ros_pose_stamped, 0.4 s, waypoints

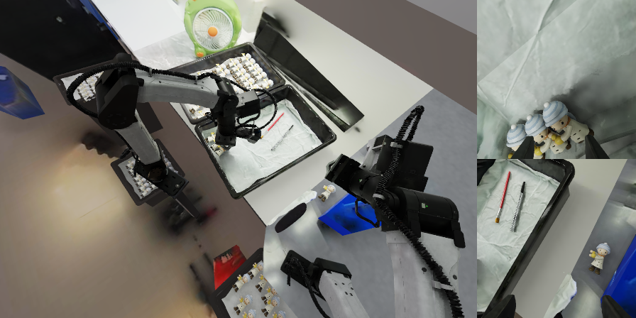R 237 -207 226, 51 30 -81, 10 -95 -29, 70. L 223 152 76, 0 1 -100, -90 -44 -1, 41. Camera -84 -90 721, 38 24 -90, 54 -84 0
right_pose: {position: {x: 0.2368, y: -0.2072, z: 0.2261}, orientation: {x: -0.951, y: -0.010, z: -0.268, w: 0.155}}
right_gripper: {position: 0.0703}
left_pose: {position: {x: 0.2226, y: 0.1518, z: 0.0756}, orientation: {x: -0.849, y: 0.529, z: 0.003, w: 0.006}}
left_gripper: {position: 0.0409}

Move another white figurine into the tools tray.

right_pose: {position: {x: 0.2365, y: -0.2072, z: 0.2262}, orientation: {x: -0.950, y: -0.011, z: -0.272, w: 0.153}}
right_gripper: {position: 0.0702}
left_pose: {position: {x: 0.2276, y: 0.1521, z: 0.0597}, orientation: {x: -0.848, y: 0.529, z: 0.028, w: 0.017}}
left_gripper: {position: 0.0431}
